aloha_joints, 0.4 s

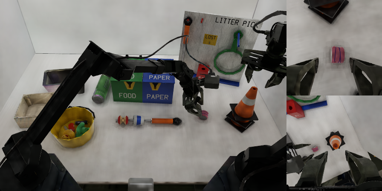R joints -17 -16 36 -3 55 14, 296 -380 219, 22 -11 -97, -48 -88 -1, 47. L joints -49 52 -25 -34 49 75, 333 -226 48, -11 -49 -86, -96 27 -3, 59. Camera -257 -6 697, 72 1 -70, 1 -100 0
[-0.858, 0.910, -0.441, -0.589, 0.850, 1.313, 0.89, -0.299, -0.287, 0.627, -0.052, 0.963, 0.243, 0.71]

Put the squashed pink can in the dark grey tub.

[-0.880, 0.965, -0.472, -0.600, 0.828, 1.320, 0.91, -0.299, -0.287, 0.627, -0.052, 0.963, 0.243, 0.72]
